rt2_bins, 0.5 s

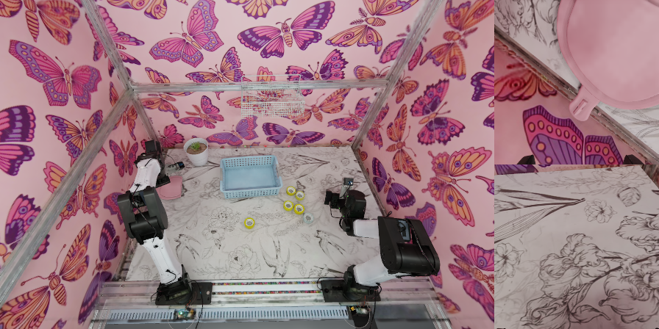R 381 -354 73, 88 -14 -45, -15 -99 1, 92. L 447 477 121, 31 35 -88, -78 -44 -45, 56. Camera -120 63 895, 64 0 -77, -1 -100 -1

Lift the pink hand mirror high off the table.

0 128 128 128 128 128 128 0 133 149 117 116 176 78 100
